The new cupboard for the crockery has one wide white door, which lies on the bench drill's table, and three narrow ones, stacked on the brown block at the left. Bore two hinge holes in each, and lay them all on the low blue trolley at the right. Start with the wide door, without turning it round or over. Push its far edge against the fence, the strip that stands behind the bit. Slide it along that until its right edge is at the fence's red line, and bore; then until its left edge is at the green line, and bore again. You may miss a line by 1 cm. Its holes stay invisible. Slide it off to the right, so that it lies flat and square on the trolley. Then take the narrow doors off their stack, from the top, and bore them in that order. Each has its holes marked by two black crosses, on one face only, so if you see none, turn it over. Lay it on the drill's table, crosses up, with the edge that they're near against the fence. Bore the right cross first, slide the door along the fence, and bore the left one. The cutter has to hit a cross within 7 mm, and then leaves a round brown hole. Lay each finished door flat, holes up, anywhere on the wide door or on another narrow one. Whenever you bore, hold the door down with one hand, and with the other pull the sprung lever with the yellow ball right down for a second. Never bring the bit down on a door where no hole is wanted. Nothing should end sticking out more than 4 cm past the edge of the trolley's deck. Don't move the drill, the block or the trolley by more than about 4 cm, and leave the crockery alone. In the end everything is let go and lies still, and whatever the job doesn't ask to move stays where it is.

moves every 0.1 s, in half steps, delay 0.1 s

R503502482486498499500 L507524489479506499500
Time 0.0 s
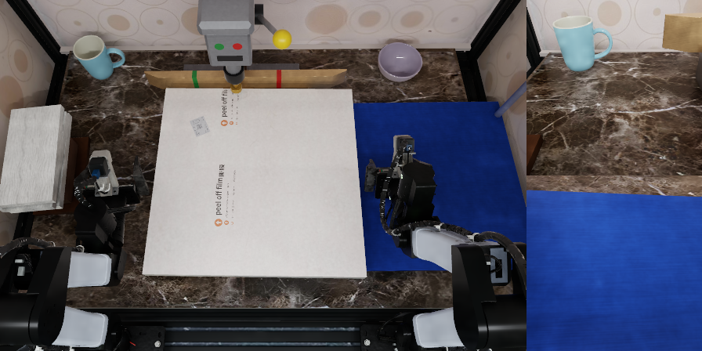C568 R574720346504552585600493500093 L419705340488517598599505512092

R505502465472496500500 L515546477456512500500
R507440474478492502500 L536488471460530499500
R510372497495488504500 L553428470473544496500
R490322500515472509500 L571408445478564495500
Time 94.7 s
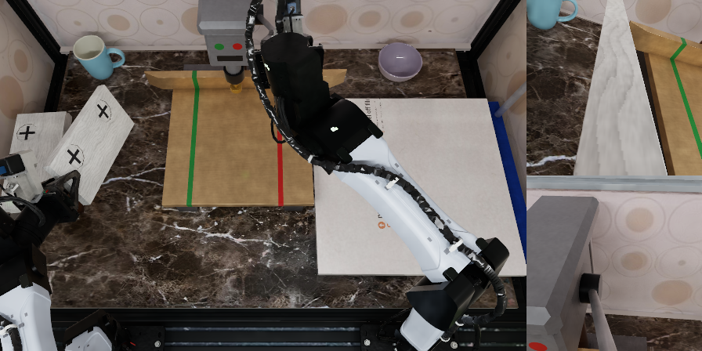C568 R508634365489526596599500511032 L412680322521540589590457498018

L585394529506538413490
L592408521500542415490
L597420512496548419490
L600426506488558425490
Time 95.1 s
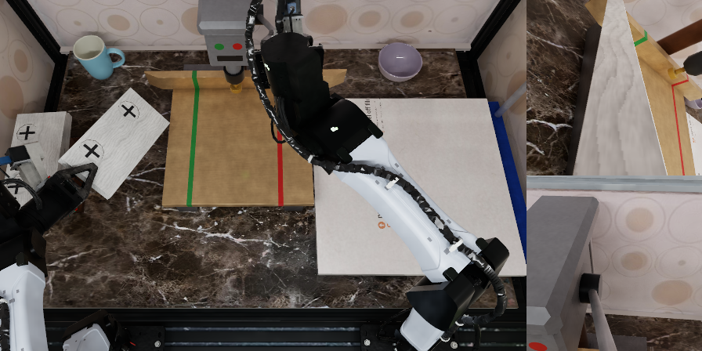C568 R508634365489526596599500511032 L421682325543540581561421506018

L599430505483566429490
L594428508488574440490
L592430508494576445490
L588456526502578452490
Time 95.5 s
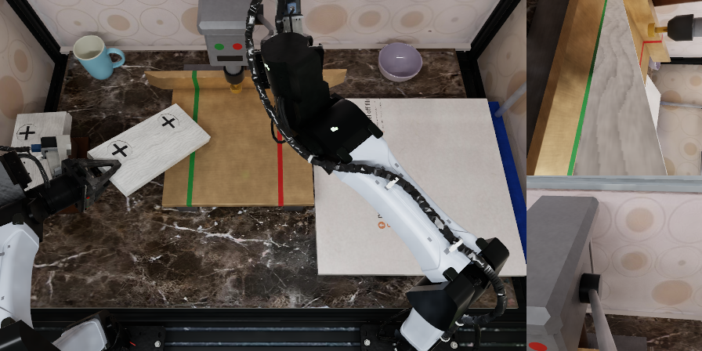C568 R508634365489526596599500511032 L431685328569541560537409520018

L586482543509576454490
L573492549514564457490
L559492545520546461490
L539478517516526469490
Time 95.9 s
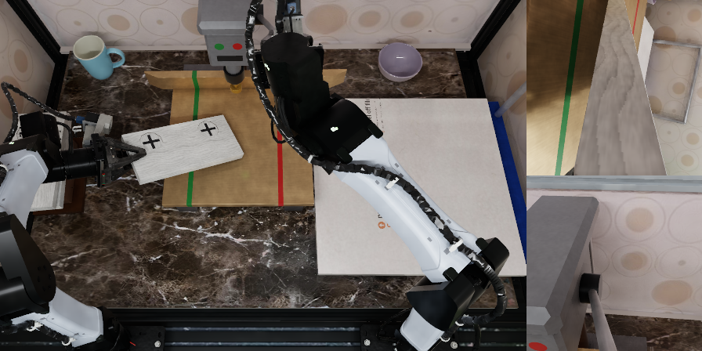C568 R508634365489526596599500511032 L441692337589535529532407516018

L527466501513514474490
L517458496508506478490
L514456501509502480490
L511456507509502480490
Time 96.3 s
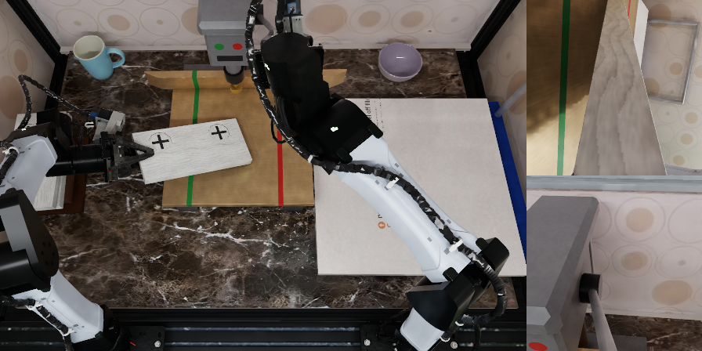C568 R508634365489526596599500511032 L444694338592531522529405512018

L512458508509500480490
L510458510509500480490
L508460509509500480490
L504460512509498480490
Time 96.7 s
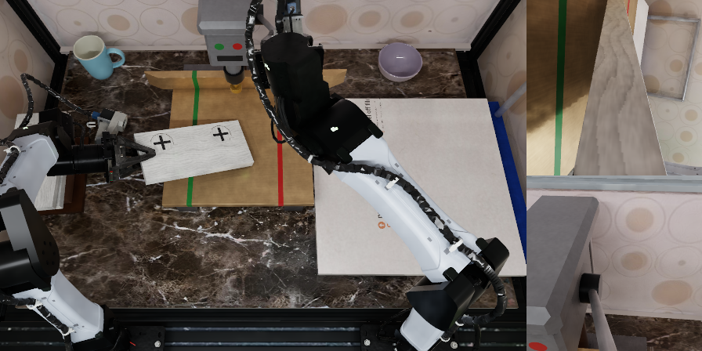C568 R508634365489526596599500511032 L445693337593531521529405512018

L504462512510498481490
L505466509510498481490
L503468507509498482490
L503472507507498484490
